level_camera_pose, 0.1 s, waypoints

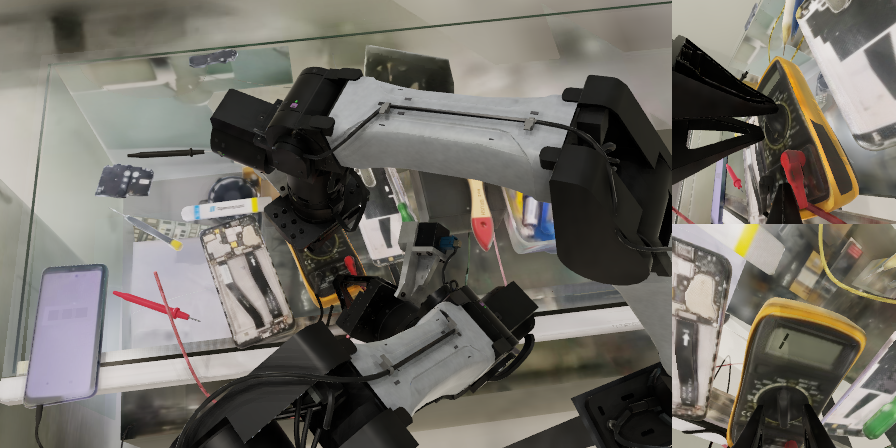R -20 686 311, 0 100 1, 76 0 65, 28. L 8 694 251, -60 47 65, 61 79 -1, 0. Camera 740, 0 90 43, 100 0 0
R495672328500600501576500565028 L502674313440547565561579499000

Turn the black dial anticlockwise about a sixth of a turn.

R495674327500600501575499566028 L502677311441549564562579497000
